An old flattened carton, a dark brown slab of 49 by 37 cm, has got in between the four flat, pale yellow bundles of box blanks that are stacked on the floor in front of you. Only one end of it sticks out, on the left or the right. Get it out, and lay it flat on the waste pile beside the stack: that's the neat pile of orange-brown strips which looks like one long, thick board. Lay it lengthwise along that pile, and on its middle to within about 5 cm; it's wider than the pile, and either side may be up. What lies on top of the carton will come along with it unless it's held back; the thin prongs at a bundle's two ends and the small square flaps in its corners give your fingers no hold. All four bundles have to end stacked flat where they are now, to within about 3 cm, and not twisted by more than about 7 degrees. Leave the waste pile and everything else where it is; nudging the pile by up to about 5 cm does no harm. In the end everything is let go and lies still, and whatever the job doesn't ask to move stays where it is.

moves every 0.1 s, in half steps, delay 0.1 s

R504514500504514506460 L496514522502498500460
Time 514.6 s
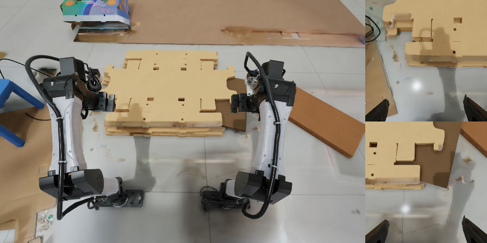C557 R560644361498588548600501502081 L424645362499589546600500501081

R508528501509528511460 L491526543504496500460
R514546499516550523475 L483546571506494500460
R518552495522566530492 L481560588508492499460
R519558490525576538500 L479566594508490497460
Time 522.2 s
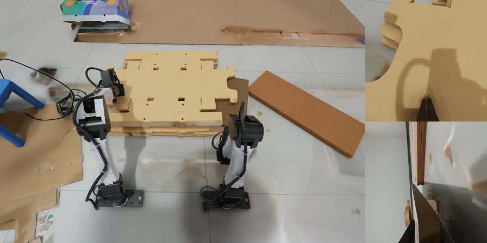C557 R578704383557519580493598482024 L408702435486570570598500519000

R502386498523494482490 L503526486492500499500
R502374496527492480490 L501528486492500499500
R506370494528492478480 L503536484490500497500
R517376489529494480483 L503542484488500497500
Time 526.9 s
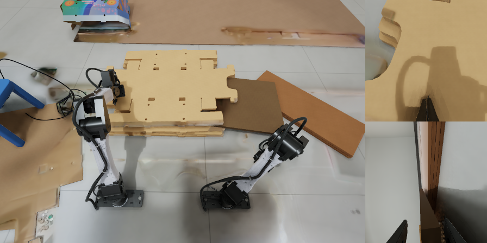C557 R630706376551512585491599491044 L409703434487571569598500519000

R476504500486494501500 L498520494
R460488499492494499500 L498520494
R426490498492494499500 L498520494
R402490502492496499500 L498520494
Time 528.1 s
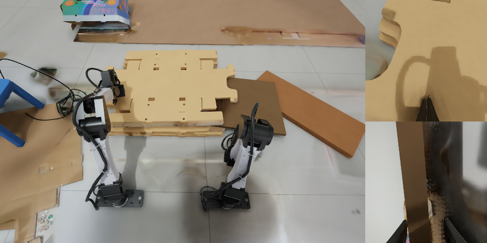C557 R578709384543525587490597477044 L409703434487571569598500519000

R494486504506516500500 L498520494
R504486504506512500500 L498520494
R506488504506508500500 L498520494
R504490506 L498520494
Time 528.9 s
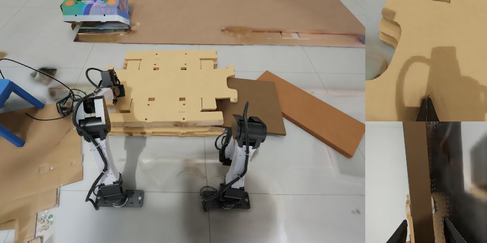C557 R578707384549523584489597480044 L409703434487571569598500519000

R498496504 L498520494
L498520494
L498520494
L498520494
L498520494
R500500506500498500460 L498520494
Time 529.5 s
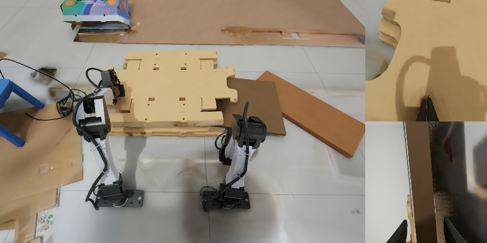C557 R578707384549522584490598481035 L409703434487571569598500519000

R501502510500498500460 L498520494
R501502508500498502475 L498522494
R500502506500498504476 L498522494
R498496506502498506476 L496522494
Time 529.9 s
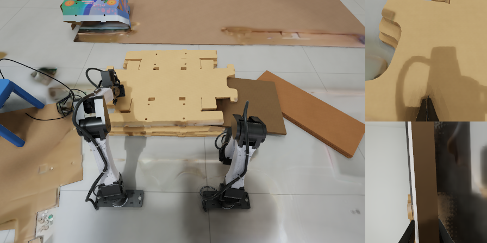C557 R579706385550521584492598480025 L409702434487571569598500519000

R498490506504500504490 L496522494
R498454506514500501490 L496522494
R498420506522498496490 L498522494
R500386506532498494490 L496522494
R502364504540498495478 L496522494
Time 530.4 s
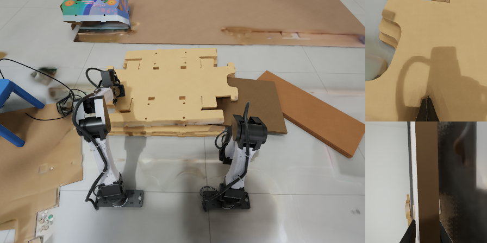C557 R579700385550516585497599483019 L409702434487571570598500519000

R514376499538498497481 L496526494494500498500
R526390494538498499484 L498528494494500498500
R549408488537498507484 L498528494494500498500
R575424480535500513484 L498528494494500498500
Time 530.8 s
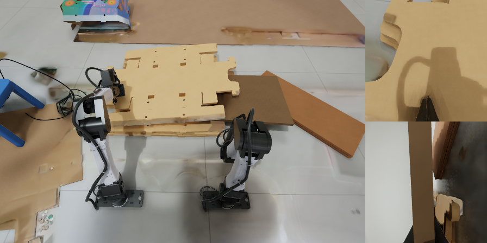C557 R579691386547508588505599488017 L409702434487570570598500519000

R600430472533504514490 L498528494494500498500
R614432467533506514490 L498528494494500500500
R622432465533506512490 L495528492492500501500
R620430469533506510490 L493528492492498501500
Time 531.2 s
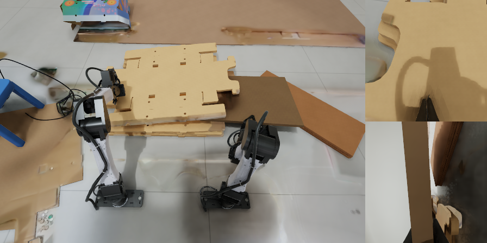C557 R596691381545509589502599489017 L410702434488570570598499518000

R618434475533504508490 L493528492494498500500
R619438483533502508490 L493526492494498500500
R615452485531498508490 L491524493494498500500
R625450478531504506490 L491522493494498500500
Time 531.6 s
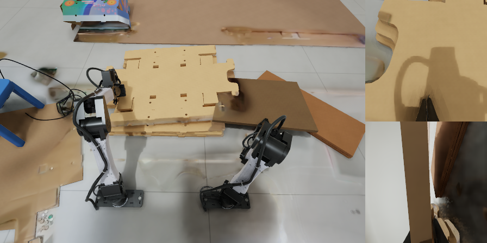C557 R609692379541508591500600491017 L410702434488571570598499517000

R634448472530508504490 L491522493494498500500
R640446467530512502490 L491522493494498500500
R646446463530516500490 L491522493494498500500
R620452475528504502490 L491522493494498500500
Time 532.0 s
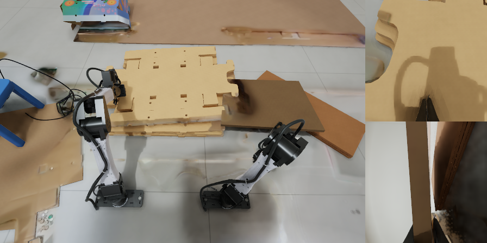C557 R633692372550502586502600496017 L410702434488571570598499517000

R578456494524490500490 L491522493494498500500
R552460500522486500490 L491520493494498500500
R524462504520486502490 L491520493494498500500
R506466506519486507490 L491520493494498500500
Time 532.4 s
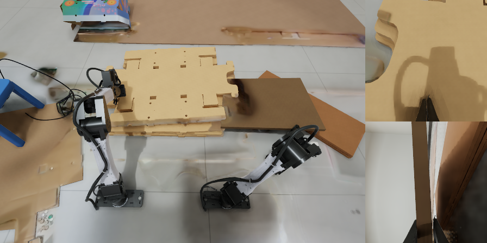C557 R642691371549497587507600499017 L410703434488571570598499517000

R500468504517488509490 L491520493494498500500
R500468504517488511490 L491520493494498500500
R500468504517488511490 L491520493494498500500
R498468504517488511490 L491520493494498500500
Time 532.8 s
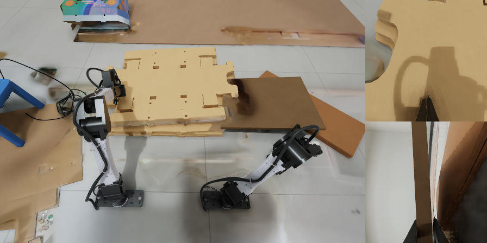C557 R642691372549496587508600500017 L410703434488571570598499517000

R498472502515490511490 L491520493494498500500
R496478500515492515490 L491520493494498500500
R496482502513492517490 L491520493
R496486502513494517490 L491520493
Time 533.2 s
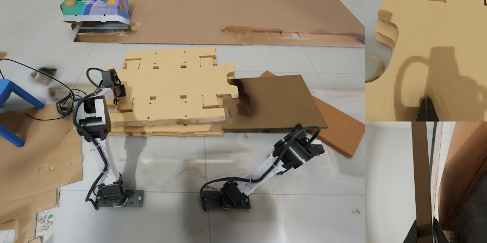C557 R642689371546494588511599501017 L410703434488571570598499517000

R494486504513494517490 L492520495
R494488504511496517490 L492520495
R494488504511496517490 L492520495
R496488502509498515490 L492520495
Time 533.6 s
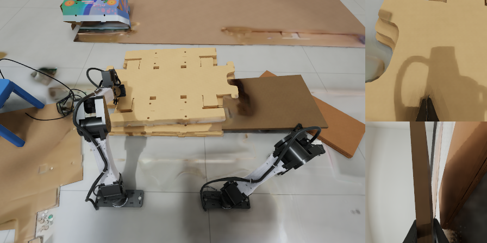C557 R642689371546494589508600503018 L410703434488571570598499517000

R498490502509498511490 L492520495
R498490502507500510490 L492520495
R498490502507500510490 L492520495
R498490502507500510490 L492520495
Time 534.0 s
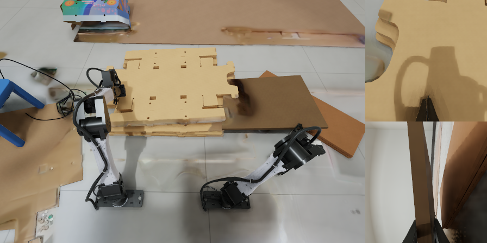C557 R642688371546494589507600504018 L410703434488571570598499518000

R498490502507500508490 L492520495
R498490502507500508490 L492520495
R500490500507500508490 L492520495
R500492500507500510490 L492520495
R500496500507500510490 L492520495
R500498500505500510490 L492520495
R500500500505500510490 L492520495
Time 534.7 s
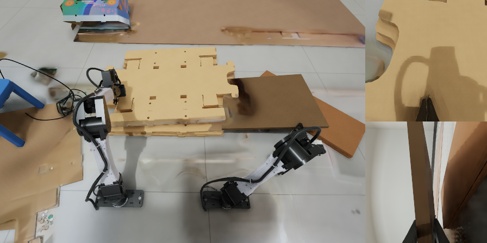C557 R642687371545493589507600504018 L410703434488571570598499518000

R500500500505500510490 L492520495
R500500500505500510490 L492520495
R500502500505500510490 L492520495
R500518500501500512490 L492520495
R500534500497500514490 L492520495
R502560500491500517490 L492522495
R502586500485500519490 L492520495
R502604500482500521490 L492522495
R504620500480500524490 L492520495
R502616500477500520490 L491520493
R500608500477500514490 L491520493
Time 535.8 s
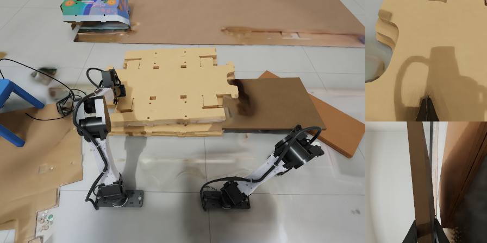C557 R643693371546498589499600503018 L410703434488571570598499517000

R498592498479498508490 L492520495
R498584500478498504490 L491520493
R498578498478498502490 L492520495
R498576498478498502490 L491520493
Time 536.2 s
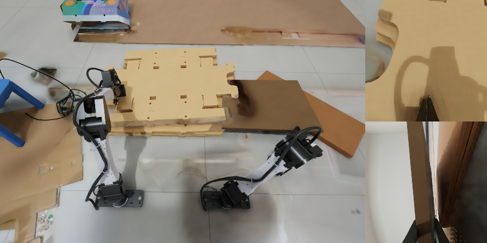C557 R643695371546500589496600502018 L410703434488571570598499517000

R498576498478498502490 L492520495
R498576498478498502490 L492520495
R494568498480498498490 L491520493
R494554496482498495490 L492520495
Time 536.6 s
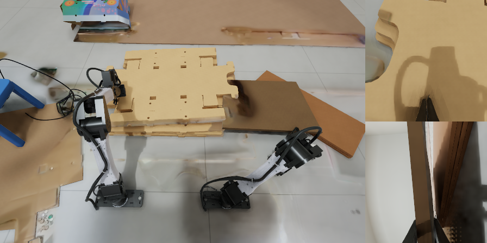C557 R644701372547504588491600500018 L410703434488571570598499517000

R494534496485498489490 L491520493
R494516498489496487490 L491520493
R494512498491496489490 L491520493
R494510498493496490490 L491520493
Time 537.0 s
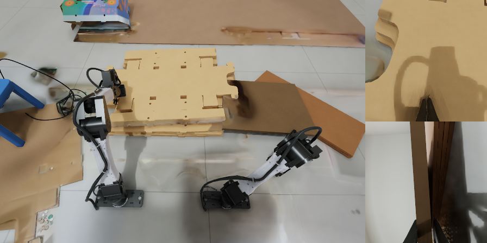C557 R643704371547507588492600496017 L410703434488571570598499517000

R494508498493496492490 L491520493
R494506498495498492490 L491520493
R494506498496498494490 L491520493
R494506498 L491520493
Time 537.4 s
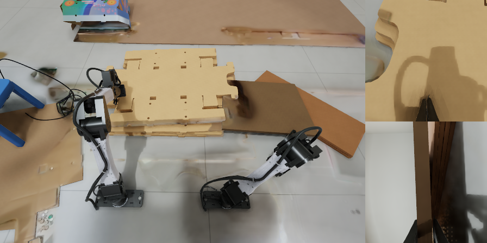C557 R643704371547507588494600495016 L410703434488571570598499517000

R494504498 L491520493
R494504498 L491520493
R494504498 L491520493
R494504498 L491520493
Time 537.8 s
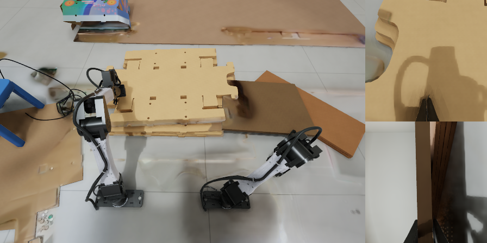C557 R643704371547507588496600494016 L410703434488571570598499517000

R494504498 L491520493
R494504498 L491520493
R494504498 L491520493
R494504498 L491520493
R494506498494498504529 L491520493
R496510500490498507529 L491520493
R502502500485500507521 L492518495
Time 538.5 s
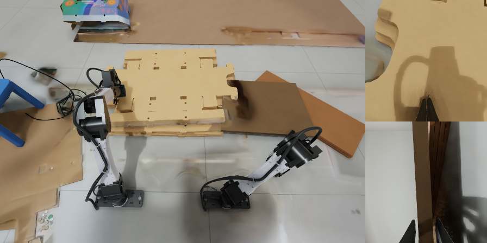C557 R640707372541512590494599490043 L410703434488571570598499517000

R518498497479510508500 L491518493
R498494500482514503500 L492518495
R477490508490516497500 L491518493
R453490516492518497500 L492518495
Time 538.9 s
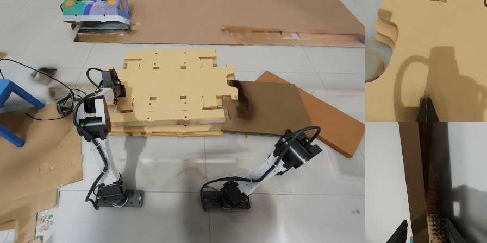C557 R631709374533523592489597479044 L410703434488571570598499517000

R445490518492522497500 L492518495
R453490516494526496500 L491518493
R467490515496530496500 L492518495
R488490507498532498500 L491518493
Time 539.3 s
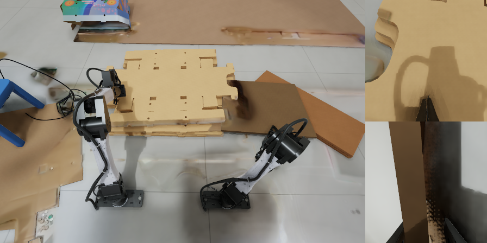C557 R616710379531526591490597476045 L410703434488571570598499517000

R494490506500530498500 L491518493
R514490499500528500500 L492518495
R524490494500526500500 L492518495
R531490492500524500500 L492518495
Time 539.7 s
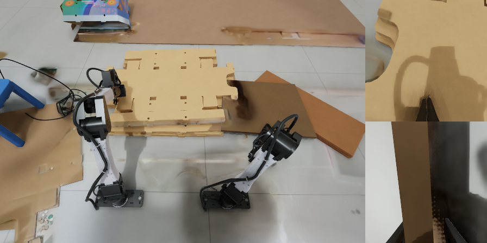C557 R613710380534526590491596476045 L410703434488571570598499517000

R531490492500524500500 L492518495
R531490492502524500500 L492518495
R531490492502524500500 L491518493
R529490492500522500500 L492518495
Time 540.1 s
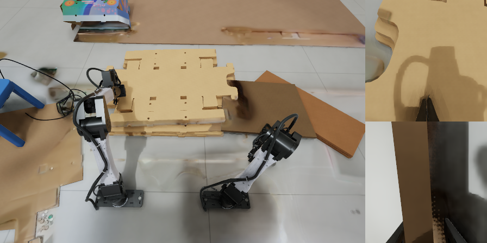C557 R613710381535527590489596476045 L410703434488571570598499517000

R530490494500520498500 L492518495
R529490492500518498500 L491518493
R525490492502514496500 L492518495
R520492494502510496500 L491518493
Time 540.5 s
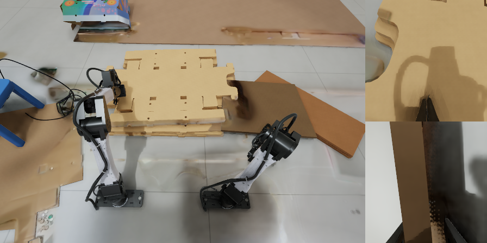C557 R614710380539527588487596476045 L410703434488571570598499517000

R514492497502506498500 L491518493
R510492499 L492518495
R506492502 L492518495
R504494504 L492518495
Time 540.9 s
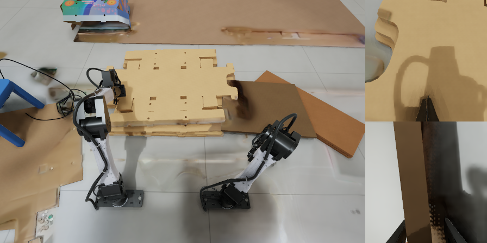C557 R616710379542527587487596476045 L410703434488571570598499517000

R502494504 L492518495
R502494504 L492518495
R502494504 L492518495
R502496504 L492518495
R502496504 L492518495
R502496504 L492518495
L492518495
L492518495
L492518495
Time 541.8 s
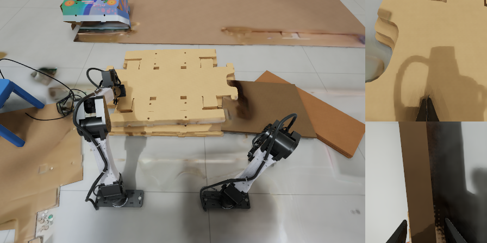C557 R616709380542526587488596477045 L410703434488571570598499517000

L492518495
R500500496500500500460 L492518495
R500500494500500500460 L491518493
R495508490500500502474 L491518493
R491542485495502510480 L491520493
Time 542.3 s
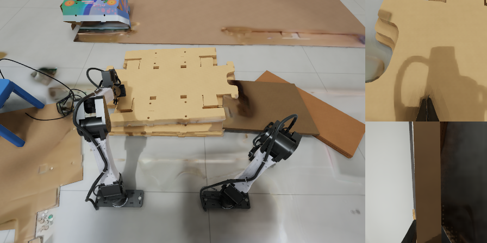C557 R617701381542516589495599485018 L410703434488571570598499517000

R491540485499502508481 L491520493
R491544485500504506483 L491520493
R491518485502504504484 L491520493
R491488485504504504484 L491520493
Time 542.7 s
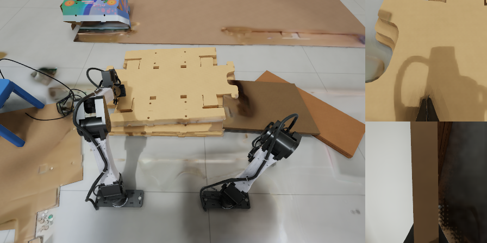C557 R617702381542511590496599489016 L410703434488571570598499517000

R490456479510504501490 L491520493
R492428475516504499490 L491520493
R506422467518502499490 L491520493
R519424462520502500490 L491520493
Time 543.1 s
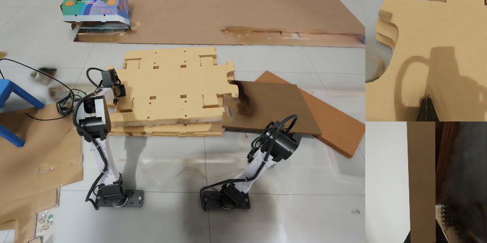C557 R615697379542509590499600490016 L410702434488571570598499518000

R549436456522504504490 L492522495
R569446457525504506490 L492522495
R591448463525506506490 L492522495
R608450472526508504490 L492522495
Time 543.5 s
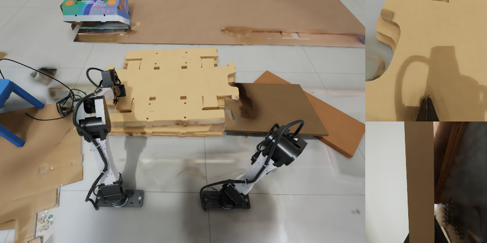C557 R622694373538506592503600492017 L410703434488571569598499518000

R609456480526510504490 L492520497
R603460480525514506490 L492520497
R577458484523514508490 L492520497
R561452487523516510490 L492518497
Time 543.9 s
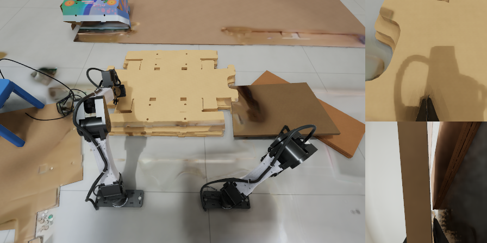C557 R631693371537502593504600496017 L410703434489571569598499517000

R541464491519514509490 L492516495
R514482499510506505490 L492516497
R506484504508502501490 L492516495
R504486506 L492516495
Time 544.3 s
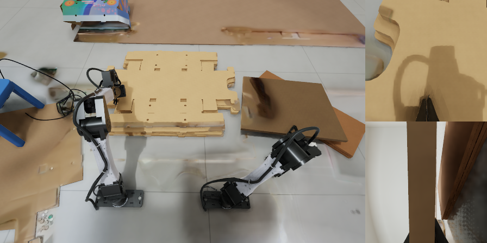C557 R636689369543498590500600503016 L410703434489571569598499517000

R504490504 L492516497
R504494502 L492516495
L492516497
L490516495
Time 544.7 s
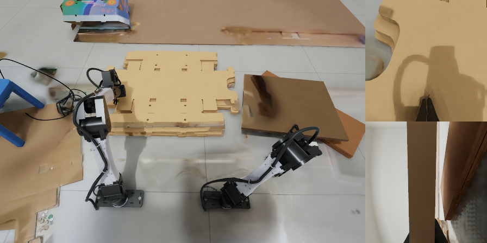C557 R637688370543496590500600504016 L410703434489571569598499517000

L492516495
L492516497
L492516495
L492516495
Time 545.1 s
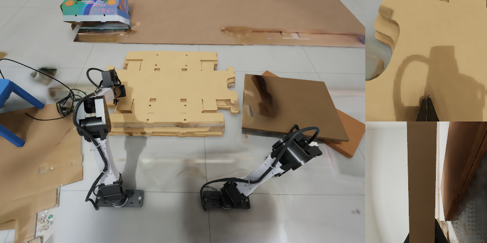C557 R637688369544496590500600504016 L410703434489571569598499517000

L492516495
L492516495
L492516495
R507500512500508498490 L492498495
R516502521500518498490 L492478495
R527506536502532498490 L491456493
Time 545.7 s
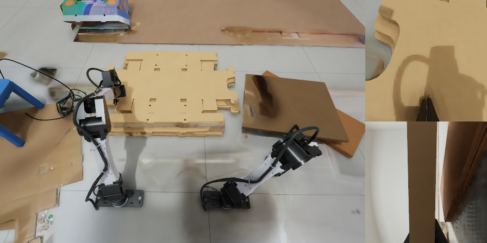C557 R638689371546496588500600505016 L410703434489572568598499517000

R535510543500544498490 L491434491
R545512543502554496490 L494416480
R553510538502560494490 L496398472508498503500
R559514532500564496490 L498384468514498505500
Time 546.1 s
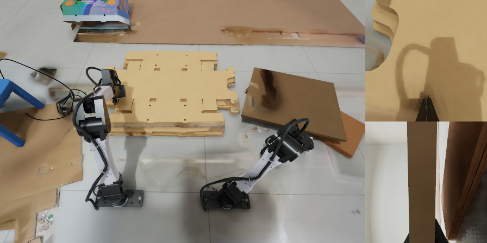C557 R642691383565493576503600506016 L411703427490579560598499518000

R560512527500566496490 L496368468521498506500
R558520526496564500490 L496354470525498506500
R554532524492562505490 L496340476529498508500
R539550509489548511490 L495322486537498509500
